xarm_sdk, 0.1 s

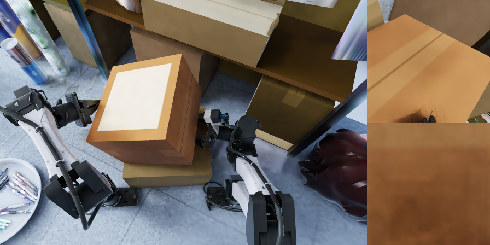R 184 -62 225, 18 98 2, 98 -18 2, 65. L 234 215 301, 62 -70 -35, 66 22 72, 0. Camera -171 -35 890, 49 -1 -87, -1 -100 1
right.set_servo_cartesian([184.0, -61.7, 225.4, 45.9, -88.2, -146.5])
right.set_gripper_position(599)
left.set_servo_cartesian([233.9, 215.4, 301.3, 116.0, 36.6, 57.6])
left.set_gripper_position(0)

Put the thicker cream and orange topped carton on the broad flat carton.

right.set_servo_cartesian([205.4, -69.0, 228.1, 8.7, -87.8, -116.8])
right.set_gripper_position(598)
left.set_servo_cartesian([232.6, 197.0, 318.2, 107.6, 41.3, 49.2])
